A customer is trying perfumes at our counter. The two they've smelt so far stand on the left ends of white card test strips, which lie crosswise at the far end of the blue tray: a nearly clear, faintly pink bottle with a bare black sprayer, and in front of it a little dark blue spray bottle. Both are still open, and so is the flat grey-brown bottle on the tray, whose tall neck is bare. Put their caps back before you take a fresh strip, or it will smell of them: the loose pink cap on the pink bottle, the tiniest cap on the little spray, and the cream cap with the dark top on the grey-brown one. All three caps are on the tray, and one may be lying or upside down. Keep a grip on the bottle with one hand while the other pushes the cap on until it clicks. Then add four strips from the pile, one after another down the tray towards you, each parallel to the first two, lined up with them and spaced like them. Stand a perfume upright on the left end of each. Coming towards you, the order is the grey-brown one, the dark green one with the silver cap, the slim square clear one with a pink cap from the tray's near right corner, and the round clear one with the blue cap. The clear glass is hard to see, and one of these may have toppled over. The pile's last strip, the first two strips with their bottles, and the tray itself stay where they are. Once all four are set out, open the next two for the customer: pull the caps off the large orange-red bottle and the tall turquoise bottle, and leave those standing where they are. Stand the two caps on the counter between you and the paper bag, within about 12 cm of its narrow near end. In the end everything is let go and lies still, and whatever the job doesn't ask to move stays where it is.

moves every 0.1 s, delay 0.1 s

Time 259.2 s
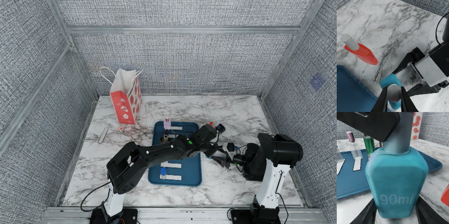C551 R556714352410515540540500592054 L557692353560568542557502418020

R505540488475508497490 L510472505506501491490
R505540488475508497490 L510472505505501491490
R505540488475508497490 L510472505505501491490
R505540488475508497490 L510473505505500491490
R505540488475508497490 L510473505505500492490
R505540488475508497490 L510473505505501492490
R505540488475508497490 L510474505505501492490
R505540488475508497490 L509475505505500492490
R503540486476507496490 L504507502
R503540486476507496490 L488587495488499520490
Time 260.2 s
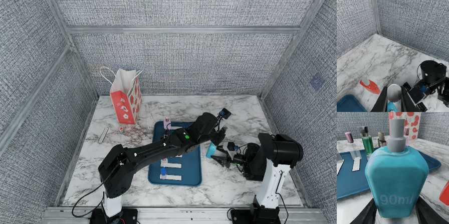C551 R557714353410515541541501591054 L563655357578536552556500417020

R503540486476507496490 L486640494479499534490
R504540487476508497490 L484641494478498535490
R504540487475508497490 L483615493481498530490
R504540487476508497490 L482581492486499523490
